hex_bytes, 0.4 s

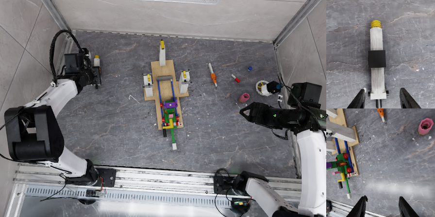R 320 631 212, -34 86 39, 90 41 -12, 48. L -311 754 439, -2 81 59, 100 -3 7, 48. Camera 829, 1 94 34, 100 -1 0

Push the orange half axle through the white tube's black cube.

8008008008008008007D77F97FD80C8077F97FC7D8
